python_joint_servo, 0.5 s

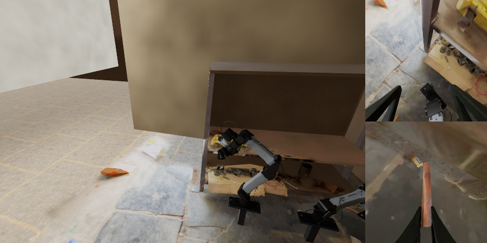R joints -72 155 105 -45 -44 -112, 249 -608 70, 64 27 -72, 55 -82 18, 18. L joints 72 62 92 -91 10 20, 90 393 496, 32 39 -86, 76 -65 -2, 92. Camera -971 384 1232, 87 25 -42, 28 -96 0
right.servo_j([-1.254, 2.700, 1.833, -0.785, -0.762, -1.948])
right.gripper.move(0.018)
left.servo_j([1.250, 1.077, 1.599, -1.590, 0.180, 0.344])
left.gripper.move(0.092)

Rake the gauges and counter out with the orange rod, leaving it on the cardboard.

right.servo_j([-1.254, 2.761, 1.884, -0.741, -0.803, -1.946])
right.gripper.move(0.000)
